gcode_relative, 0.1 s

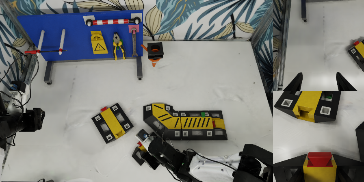R 191 -19 18, 45 52 -72, 75 -66 -1, 52. L 252 357 218, 57 -1 -82, -1 -100 0, 58. Camera -10 -2 861, 48 2 -88, 1 -100 -2

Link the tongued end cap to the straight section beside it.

T1 G91 G1 X-1.8 Y-1.7 Z0.3 A-0.7 B0.4 C0.0 S40.4
T2 G91 G1 X0.0 Y0.0 Z0.0 A0.0 B0.0 C0.0 S58.4
